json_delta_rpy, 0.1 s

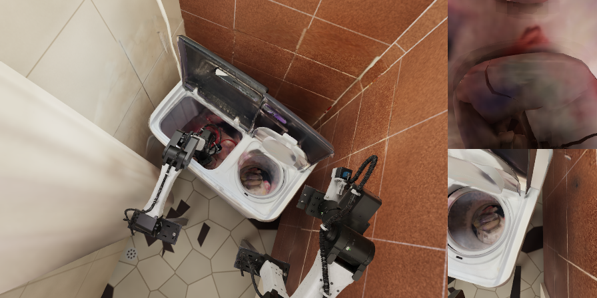R 274 -278 713, 49 -2 -87, -2 -100 2, 94. L 375 168 132, -12 -13 -98, -63 -76 18, 17. Camera 131 -22 1392, 27 9 -96, 32 -95 0

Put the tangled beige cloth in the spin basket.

{"left": {"position": {"x": 2.9, "y": -1.2, "z": 19.5}, "rotation": {"roll": -0.1, "pitch": -0.3, "yaw": 0.0}, "grip": 0.00}}
